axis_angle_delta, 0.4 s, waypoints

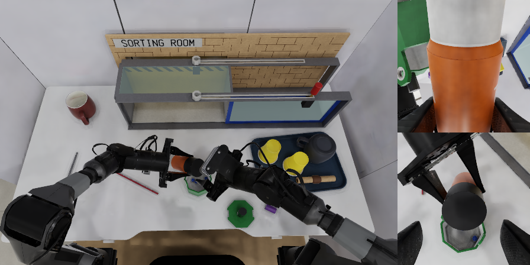R 222 -28 195, 38 59 -72, 85 -53 1, 72. L 263 32 123, 7 -88 -48, 91 -14 39, 50. Camera 2 2 868, 45 -1 -89, 0 -100 1

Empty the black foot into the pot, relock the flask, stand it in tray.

right position: 0.0 0.0 0.0; rotation: -0.51 -0.40 0.77 0.1; gripper: 7.2
left position: -0.2 -0.2 0.2; rotation: -0.73 0.66 -0.20 1.7; gripper: 4.0
